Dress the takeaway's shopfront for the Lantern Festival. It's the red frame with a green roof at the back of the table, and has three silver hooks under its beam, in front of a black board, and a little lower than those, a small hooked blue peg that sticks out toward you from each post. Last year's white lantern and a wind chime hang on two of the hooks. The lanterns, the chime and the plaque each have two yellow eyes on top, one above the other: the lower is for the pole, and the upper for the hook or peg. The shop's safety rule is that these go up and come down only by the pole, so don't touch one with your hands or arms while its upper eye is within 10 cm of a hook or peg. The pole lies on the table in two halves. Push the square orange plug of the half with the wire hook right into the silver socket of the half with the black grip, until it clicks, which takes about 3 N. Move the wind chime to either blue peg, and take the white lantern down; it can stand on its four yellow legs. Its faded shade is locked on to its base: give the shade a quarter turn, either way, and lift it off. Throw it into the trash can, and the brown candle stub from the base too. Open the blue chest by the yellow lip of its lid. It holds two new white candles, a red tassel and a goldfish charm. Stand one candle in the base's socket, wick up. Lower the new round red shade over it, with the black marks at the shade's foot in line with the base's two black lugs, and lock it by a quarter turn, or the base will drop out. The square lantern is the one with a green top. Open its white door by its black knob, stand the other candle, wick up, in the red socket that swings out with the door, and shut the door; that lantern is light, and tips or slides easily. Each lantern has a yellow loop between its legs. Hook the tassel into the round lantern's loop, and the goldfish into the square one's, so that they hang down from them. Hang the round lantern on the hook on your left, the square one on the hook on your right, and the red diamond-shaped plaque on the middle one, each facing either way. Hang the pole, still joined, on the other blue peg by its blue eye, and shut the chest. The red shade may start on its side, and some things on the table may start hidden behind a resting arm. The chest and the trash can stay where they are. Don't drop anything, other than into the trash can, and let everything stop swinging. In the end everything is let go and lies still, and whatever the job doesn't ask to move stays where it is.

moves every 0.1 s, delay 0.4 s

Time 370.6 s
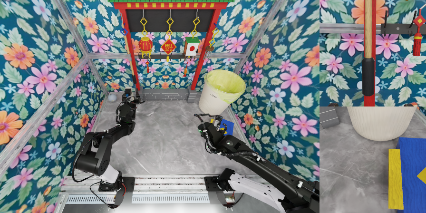C551 R581652333535555576591498460055 L457620385497472596600500503056

done
